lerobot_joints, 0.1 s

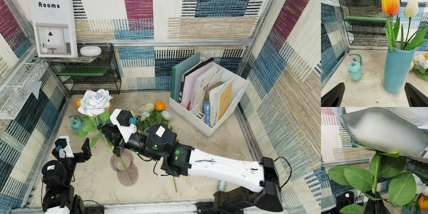R joints 70 80 72 19 2 2, 169 128 454, 36 91 18, 93 -36 -6, 4. L joints 11 20 7 8 11 1, 265 324 197, 100 1 -10, 1 -100 0, 92. Camera -109 -34 886, 63 -3 -78, -4 -100 0
{"right_j1.pos": 69.7, "right_j2.pos": 79.6, "right_j3.pos": 71.8, "right_j4.pos": 18.9, "right_j5.pos": 1.6, "right_j6.pos": 1.8, "right_grip.pos": 5, "left_j1.pos": 11.1, "left_j2.pos": 19.5, "left_j3.pos": 7.1, "left_j4.pos": 8.1, "left_j5.pos": 10.7, "left_j6.pos": 0.7, "left_grip.pos": 100}

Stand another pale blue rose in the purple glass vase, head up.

{"right_j1.pos": 69.5, "right_j2.pos": 83.1, "right_j3.pos": 71.8, "right_j4.pos": 18.3, "right_j5.pos": 1.6, "right_j6.pos": 3.5, "right_grip.pos": 0, "left_j1.pos": 11.1, "left_j2.pos": 19.5, "left_j3.pos": 7.1, "left_j4.pos": 8.1, "left_j5.pos": 10.7, "left_j6.pos": 0.7, "left_grip.pos": 100}
